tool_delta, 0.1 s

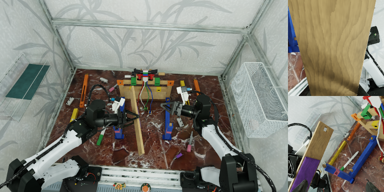R 106 716 445, -93 11 36, 30 79 54, 75. L -38 707 362, 94 27 19, 29 -95 -8, 55. Camera 967, 0 82 57, 100 0 0

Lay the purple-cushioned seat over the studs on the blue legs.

R501472511507509518499 L503550508475512509459
